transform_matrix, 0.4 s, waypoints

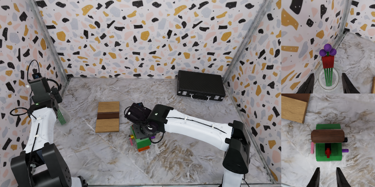R 245 48 160, 38 12 -92, 30 -96 0, 28. L 388 500 235, 72 45 -53, 53 -85 0, 49. Camera -136 88 848, 66 -4 -75, -2 -100 3
right matrix: 0.875 0.296 0.382 0.245 0.273 -0.955 0.116 0.048 0.399 0.003 -0.917 0.160; gripper: 0.028
left matrix: 0.449 0.532 0.718 0.388 0.278 -0.846 0.454 0.500 0.850 -0.005 -0.527 0.235; gripper: 0.049

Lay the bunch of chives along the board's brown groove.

right matrix: 0.878 0.288 0.382 0.245 0.267 -0.958 0.108 0.048 0.396 0.008 -0.918 0.160; gripper: 0.029
left matrix: 0.429 0.606 0.670 0.394 0.301 -0.795 0.527 0.502 0.852 -0.024 -0.523 0.224; gripper: 0.050
